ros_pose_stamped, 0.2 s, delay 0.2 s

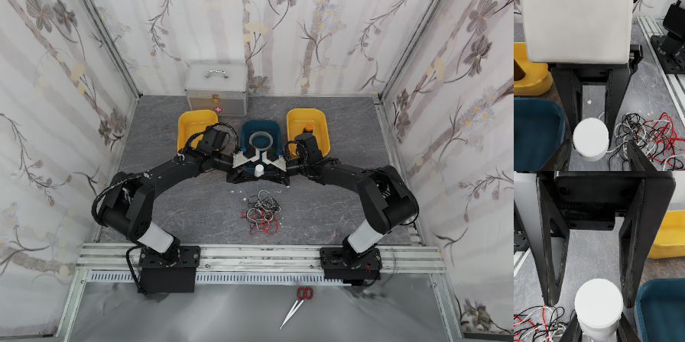R 255 -6 137, -1 93 -38, 100 1 0, 29. L 249 21 161, -2 -87 -50, -100 1 2, 53. Camera -193 6 963, 48 1 -88, 1 -100 0
right_pose: {position: {x: 0.2551, y: -0.0057, z: 0.1370}, orientation: {x: -0.585, y: -0.589, z: -0.392, w: 0.397}}
right_gripper: {position: 0.0294}
left_pose: {position: {x: 0.2486, y: 0.0211, z: 0.1609}, orientation: {x: 0.613, y: -0.610, z: 0.346, w: 0.364}}
left_gripper: {position: 0.0528}

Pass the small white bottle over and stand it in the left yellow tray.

right_pose: {position: {x: 0.2550, y: -0.0058, z: 0.1369}, orientation: {x: -0.585, y: -0.589, z: -0.391, w: 0.397}}
right_gripper: {position: 0.0000}
left_pose: {position: {x: 0.2556, y: 0.0147, z: 0.1564}, orientation: {x: 0.619, y: -0.607, z: 0.353, w: 0.352}}
left_gripper: {position: 0.0518}
